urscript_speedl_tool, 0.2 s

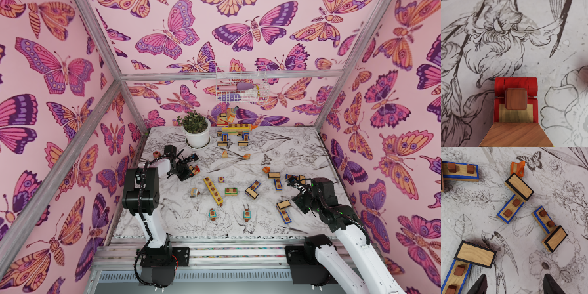R 323 761 337, -12 76 64, 75 -35 56, 49. L -178 886 519, 45 84 31, 56 0 -83, 31. Camera 908, -1 79 62, 100 2 0

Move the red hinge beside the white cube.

speedl(in_tool([0.000, 0.000, 0.000, 0.00, 0.00, 0.00]), a=5) # right
rq_move(116) # right
speedl(in_tool([0.037, 0.031, -0.096, -0.09, -0.04, 0.03]), a=5) # left
rq_move(255) # left
